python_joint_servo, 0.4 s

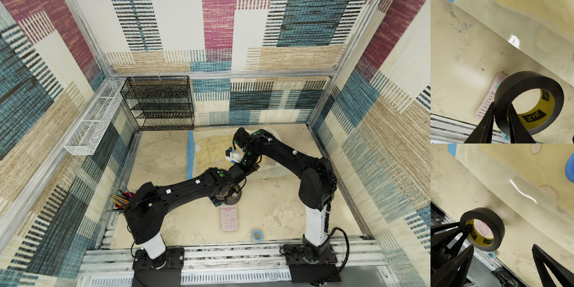R joints 35 113 100 -75 -17 -5, 291 -44 131, -15 26 -95, 60 -74 -30, 93. L joints -55 96 70 -54 -10 -89, 218 42 96, 23 -5 -97, 55 -82 17, 21. Camera -122 65 874, 64 0 -77, -3 -100 -2
right.servo_j([0.604, 1.975, 1.753, -1.311, -0.299, -0.079])
right.gripper.move(0.093)
left.servo_j([-0.968, 1.677, 1.227, -0.935, -0.171, -1.555])
left.gripper.move(0.021)

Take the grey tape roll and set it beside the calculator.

right.servo_j([0.606, 1.964, 1.741, -1.294, -0.317, -0.086])
left.servo_j([-0.974, 1.693, 1.228, -0.952, -0.178, -1.560])
left.gripper.move(0.016)
